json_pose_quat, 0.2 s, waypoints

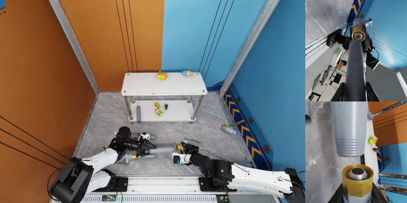R 169 -112 140, 78 45 -43, 53 -10 84, 41. L 139 52 175, -19 -98 -10, 42 -17 89, 33. Camera -124 53 893, 65 1 -76, 0 -100 -1
{"right": {"position": [0.169, -0.112, 0.140], "rotation": [0.181, 0.549, 0.645, 0.501], "gripper": 0.041}, "left": {"position": [0.139, 0.052, 0.175], "rotation": [0.637, 0.734, 0.099, -0.213], "gripper": 0.033}}

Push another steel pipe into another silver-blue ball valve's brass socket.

{"right": {"rotation": [0.185, 0.551, 0.644, 0.498], "gripper": 0.000}, "left": {"position": [0.146, 0.043, 0.176], "rotation": [0.636, 0.739, 0.105, -0.198], "gripper": 0.000}}
